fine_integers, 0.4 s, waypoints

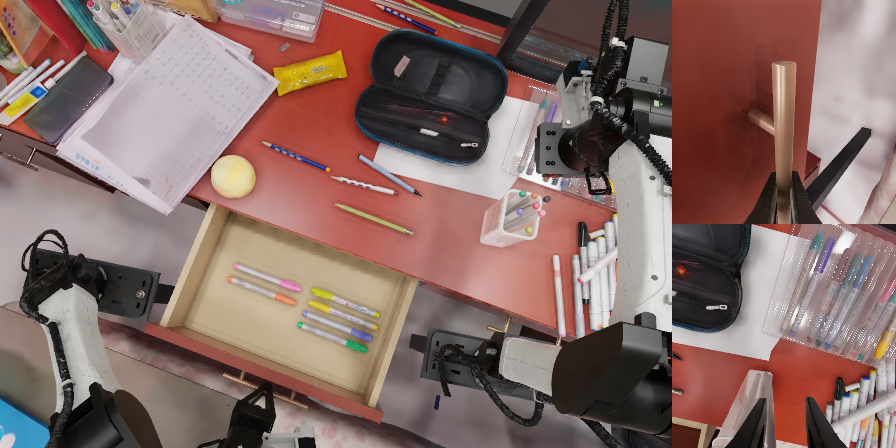R 306 -336 307, 16 0 -99, 16 -99 3, 28. L -125 21 68, 70 -10 -71, -70 11 -71, 9. Camera 28 -74 1027, 17 3 -99, 20 -98 0
30619,-33556,30729,31043,2608,2527,2774,-12457,2099,6845,-16338,19108,-7821,917

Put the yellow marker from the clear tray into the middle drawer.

36418,-47299,25667,31075,-1666,2911,2808,-12439,2095,6844,-16331,19105,-7828,0
